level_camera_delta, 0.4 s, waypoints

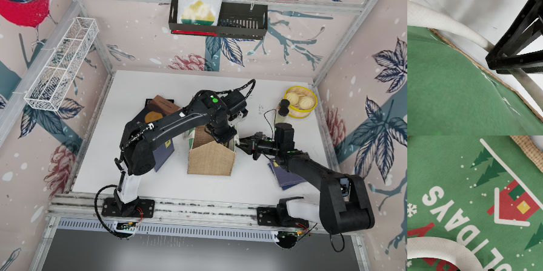R 162 768 403, -86 36 36, 3 75 -67, 17. L 100 719 398, 25 97 8, 59 -9 -80, 8. Camera 889, 2 87 49, 100 -3 0

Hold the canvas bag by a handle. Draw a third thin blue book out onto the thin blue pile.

R500500500500500500497 L475442525499474488492
